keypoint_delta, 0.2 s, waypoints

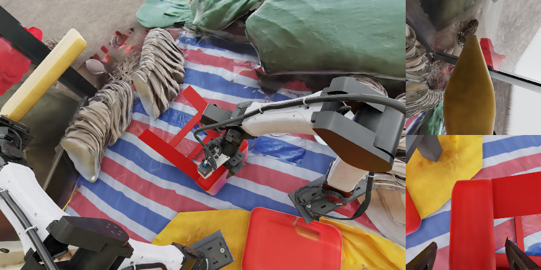R -115 681 188, -46 81 -36, -71 -10 69, 78. L -628 387 274, -58 33 74, -34 -93 15, 17. Camera 883, -22 89 40, 97 24 0

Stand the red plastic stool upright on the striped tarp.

R501511505460495542549508455 L500501500505514497494483502
